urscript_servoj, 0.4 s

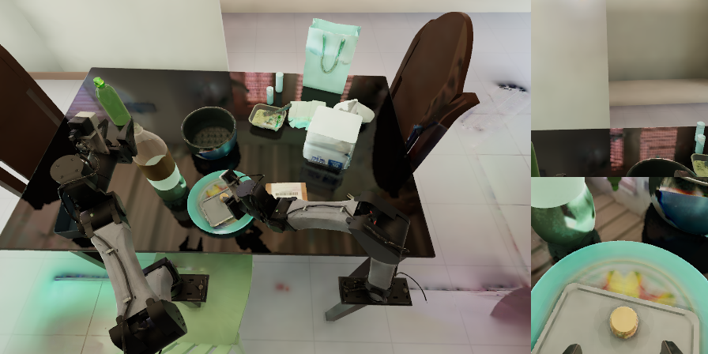R joints 64 105 65 10 13 7, 261 140 130, 57 65 -50, 75 -66 -1, 48. L joints 33 47 52 4 37 -5, 296 383 413, 99 -7 11, -7 -100 0, 61. Camera -162 10 923, 52 2 -85, 2 -100 -1
servoj([1.1197, 1.8270, 1.1314, 0.1714, 0.2346, 0.1301]) # right
rq_move(123) # right
servoj([0.5723, 0.8158, 0.9008, 0.0672, 0.6415, -0.0938]) # left
rq_move(85) # left

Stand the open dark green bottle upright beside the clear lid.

halt
